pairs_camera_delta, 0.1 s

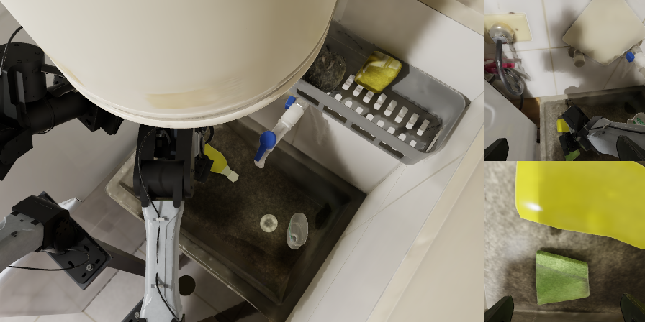R -163 15 1174, -22 21 95, 91 40 12, 92. L -212 -133 723, 56 -41 72, 74 64 -21, 92. Camera 1124, 0 -32 -95

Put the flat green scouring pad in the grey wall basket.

R: position x=-5 y=+1 z=+5 rotation rx=-0.1 ry=-1.2 rz=+0.9 | L: position x=+0 y=+0 z=+0
